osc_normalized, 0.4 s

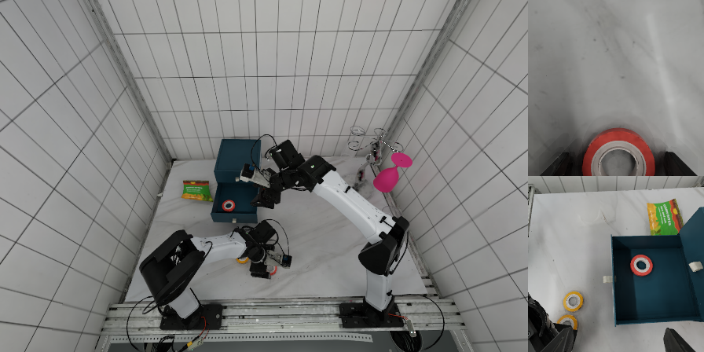R 309 86 289, 12 71 -70, 99 -12 4, 71. L 158 34 16, -11 -42 -90, -97 24 0, 71. Camera -107 55 875, 64 0 -76, -1 -100 -1

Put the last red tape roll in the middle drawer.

[-0.476, -0.362, 0.008, 0.093, 0.026, -0.431, -0.73, -0.028, 0.034, 0.080, 0.038, 0.033, 0.007, 0.76]
